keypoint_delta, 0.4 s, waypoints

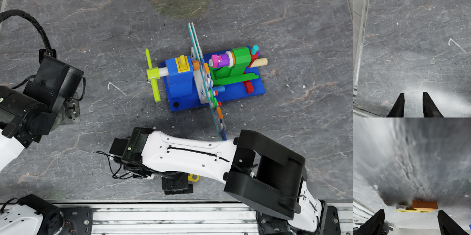R 38 792 118, 41 91 0, -3 1 100, 73. L -260 639 244, -25 87 43, 97 21 15, 26. Camera 815, 1 95 32, 100 -1 0

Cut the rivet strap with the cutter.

R502506504492503512495501490 L500500500496499499504501501
